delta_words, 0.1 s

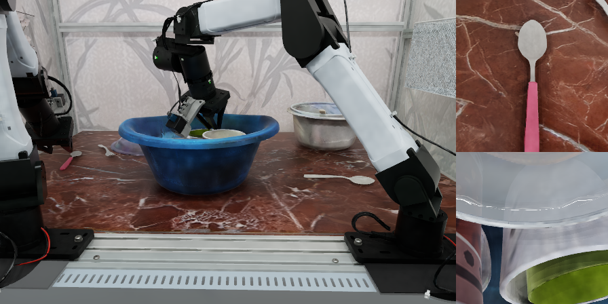R -36 180 768, 20 90 39, -78 -10 62, 23. L -430 247 798, -8 77 63, 99 0 13, 45. Camera 303, 0 31 95, 100 0 0

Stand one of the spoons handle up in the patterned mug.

R down 2 tipaway 0 open 1 L right 1 down 13 near 3 tipaway 1 cw 1 close 1
